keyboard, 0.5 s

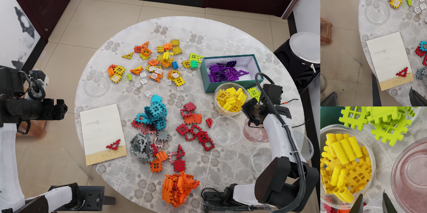R 405 790 373, 12 89 45, 61 29 -74, 23. L -354 613 292, 2 89 45, 100 -2 -1, 92. Camera 927, 2 90 44, 100 -2 0

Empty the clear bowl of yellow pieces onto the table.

R> a1 f1 w1 e1 x1
